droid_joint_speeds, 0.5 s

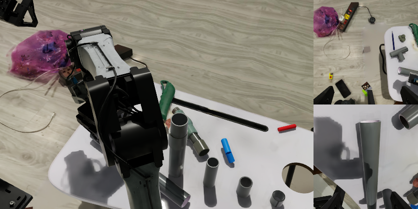R joints 48 110 93 -79 3 -26, 228 17 105, -4 -11 -99, 96 -27 -1, 70. L joints 13 76 98 -83 7 11, 276 273 308, 50 -1 -87, 0 -100 2, 95. Camera -207 -337 817, 59 31 -75, 47 -88 0

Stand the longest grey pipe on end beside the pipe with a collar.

[-0.01, 0.09, 0.00, 0.05, 0.02, -0.04, 0.25, 0.00, 0.00, 0.00, 0.00, 0.00, 0.00, 0.00]
